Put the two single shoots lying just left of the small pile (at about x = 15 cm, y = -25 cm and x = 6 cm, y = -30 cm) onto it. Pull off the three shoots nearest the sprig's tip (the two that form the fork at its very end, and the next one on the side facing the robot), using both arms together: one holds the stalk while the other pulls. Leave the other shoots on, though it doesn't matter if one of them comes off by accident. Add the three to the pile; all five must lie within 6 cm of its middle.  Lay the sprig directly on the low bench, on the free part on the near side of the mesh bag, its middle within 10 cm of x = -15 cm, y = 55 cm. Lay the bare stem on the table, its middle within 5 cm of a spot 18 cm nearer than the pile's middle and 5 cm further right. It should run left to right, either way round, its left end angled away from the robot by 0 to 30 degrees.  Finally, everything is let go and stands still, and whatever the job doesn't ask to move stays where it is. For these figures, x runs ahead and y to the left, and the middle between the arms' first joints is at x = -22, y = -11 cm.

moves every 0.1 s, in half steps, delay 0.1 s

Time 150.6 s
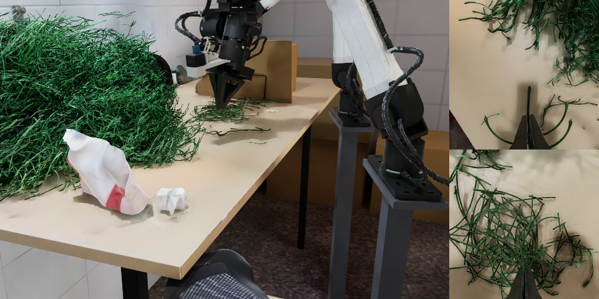C517 R499558567468595495479498598002 L499554500479595479431501572003

R495518495494498501499
R497522492492498499499
R501524492492498499499
R503518492492498497499
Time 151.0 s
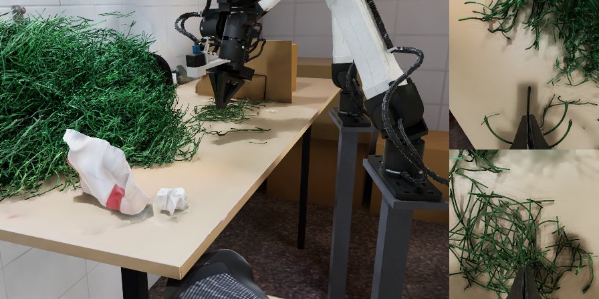C517 R498560567467594495479497598002 L499554500479595479431501572003

R503512492492498499499
R503508492492498499499
R503508492492498499499
R505508491492498497499
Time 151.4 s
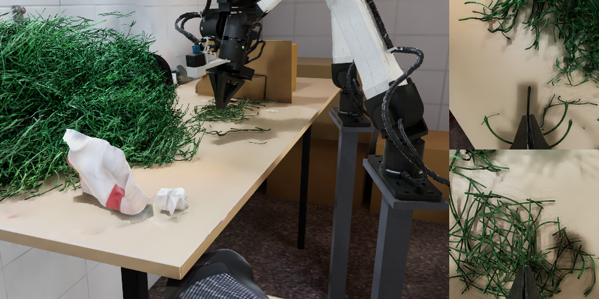C517 R498561567467594495479498598002 L499554500479595479431501572003

R505508491494498497499
R503506494
R503502496
R504502497
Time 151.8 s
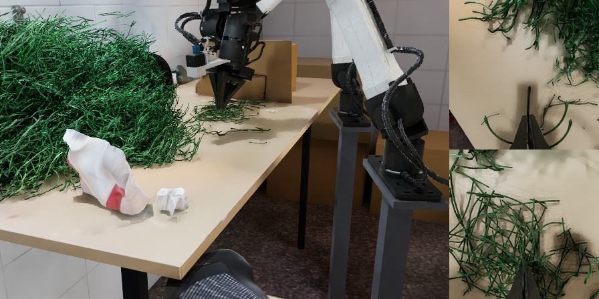C517 R498562566467594492478500598002 L499554500479595479431501572003

R504502499
hold
hold
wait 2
R504482497500500500533 L502502482
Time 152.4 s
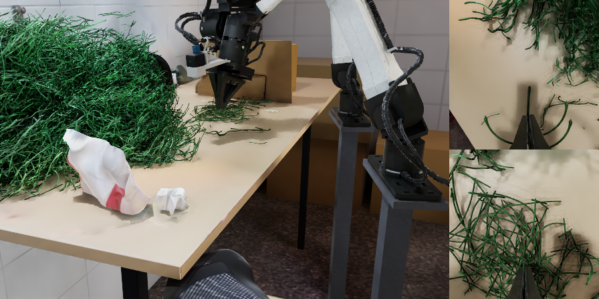C517 R498562566467594492478501598002 L499554500479595479431501572003

R503462494500500500533 L501502462
R503442477500500502521 L502500437
R497418464501502508500 L490496427504500503498
R494416444502504514500 L484494424507500507498
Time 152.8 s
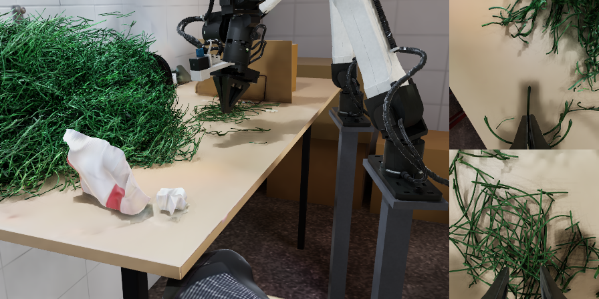C517 R501560564471595490478503597033 L502555490482595475431506572003

R496424426502504518500 L482496426509502507498
R501448419502506516500 L482500428507504507498
R511470420501510510500 L482502430507506507498
R516484423503514508500 L480504430507506507498
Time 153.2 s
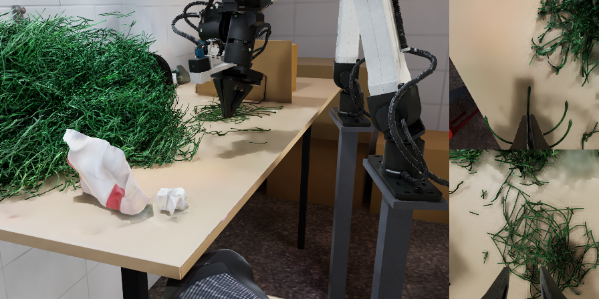C517 R501553550467594488474503597033 L502555475482595476430505571003

R510484426504514512500 L480504430507506507498
R502478427504516516500 L480504428507506509498
R495474430505516520500 L480504430507506509498
R490472429503516522500 L480504430507506507498
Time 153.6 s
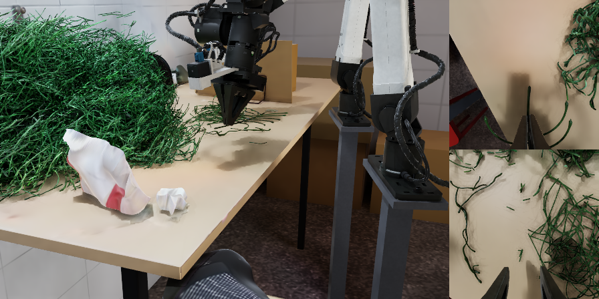C517 R506554535468594488474504597033 L503555460482595475429505571003

R492474428503518522500 L476504431507506507498
R490474429503518522500 L478506430507508507498
R488478429501518524500 L480506428507508507498
R489484431501518524500 L478504430507510507498
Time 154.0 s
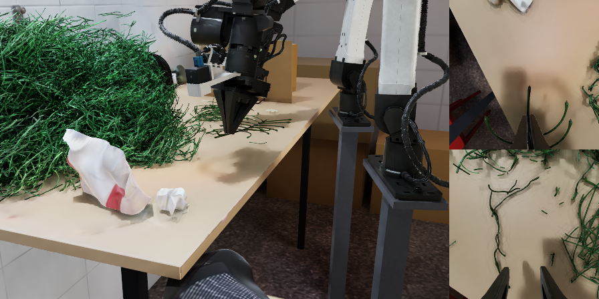C517 R508554522466593489475503597033 L503555445483596476429505570003

R486506443499518524500 L476504429507510509498
R482524456499518522500 L474506429507510509498
R477542479499518520500 L474506427505510509498
R472548490501516520500 L472504429505510509498
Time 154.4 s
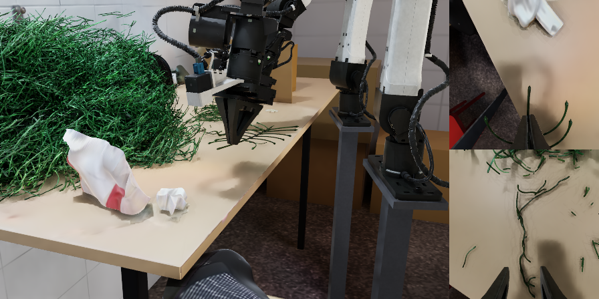C517 R511560514463592490477502597033 L504556431484596477428505570003

R469526494499514520500 L472502455505510509498
R465512493499510520500 L471502462506510511498
R462502491497508523500 L471502464504510512498
R469506494498506518500 L472502459504508512498
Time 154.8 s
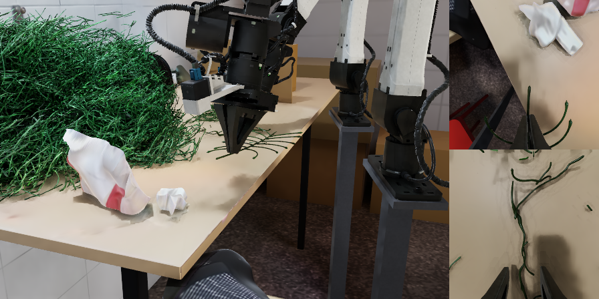C517 R510566514461592491480502598033 L504557422485596478430505571003

R475506497500506516500 L473500467504506512498
R475500495500506516500 L472500475504508512498
R475494495500506516500 L473502481504508512498
R477494497502506514500 L473502479504506512498
